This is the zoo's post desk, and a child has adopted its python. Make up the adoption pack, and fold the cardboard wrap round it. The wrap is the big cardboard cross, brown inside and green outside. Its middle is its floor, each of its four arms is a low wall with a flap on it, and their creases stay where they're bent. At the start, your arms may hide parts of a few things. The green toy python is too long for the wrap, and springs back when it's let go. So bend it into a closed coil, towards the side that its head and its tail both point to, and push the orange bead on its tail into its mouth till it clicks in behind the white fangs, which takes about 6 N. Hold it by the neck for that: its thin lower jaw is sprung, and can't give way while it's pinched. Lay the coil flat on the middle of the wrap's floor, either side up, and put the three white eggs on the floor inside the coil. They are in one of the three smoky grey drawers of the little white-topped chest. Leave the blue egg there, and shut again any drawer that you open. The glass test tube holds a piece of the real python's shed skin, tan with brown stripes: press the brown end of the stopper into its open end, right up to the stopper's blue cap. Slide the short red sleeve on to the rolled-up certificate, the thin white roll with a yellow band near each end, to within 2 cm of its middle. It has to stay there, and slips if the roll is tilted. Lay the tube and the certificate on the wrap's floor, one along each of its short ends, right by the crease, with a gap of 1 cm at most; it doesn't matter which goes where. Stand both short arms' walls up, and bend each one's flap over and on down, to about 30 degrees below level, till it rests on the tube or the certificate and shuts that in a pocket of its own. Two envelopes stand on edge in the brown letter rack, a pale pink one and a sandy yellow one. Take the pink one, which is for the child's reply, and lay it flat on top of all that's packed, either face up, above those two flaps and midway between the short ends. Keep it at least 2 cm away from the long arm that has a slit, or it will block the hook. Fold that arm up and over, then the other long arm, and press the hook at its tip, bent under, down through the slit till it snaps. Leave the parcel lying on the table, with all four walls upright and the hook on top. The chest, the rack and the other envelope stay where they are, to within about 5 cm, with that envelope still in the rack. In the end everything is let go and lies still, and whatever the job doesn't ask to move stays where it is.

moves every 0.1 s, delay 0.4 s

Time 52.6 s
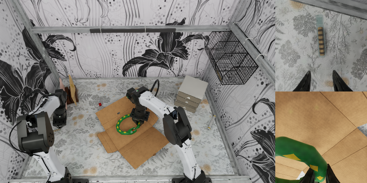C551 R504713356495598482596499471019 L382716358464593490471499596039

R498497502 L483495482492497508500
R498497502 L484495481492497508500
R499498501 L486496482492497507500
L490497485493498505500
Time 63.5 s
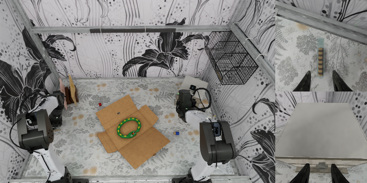C551 R582699395542550576587500451037 L374715355453587484465499594039

R500501500500500500480
R495501490
R489501480
R485501470
R482502462
R481502461
R482501462
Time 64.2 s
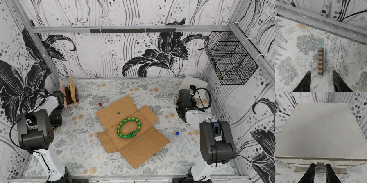C551 R582698394542550576587500451021 L374715355453587484465499594039

R487501472
R489501474
R490501476499501500490
R489501475
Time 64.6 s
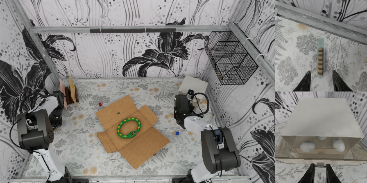C551 R576699384542549576587500451021 L374715355453587484465499594039

R491501478
R493501480
R494501482
R495501482
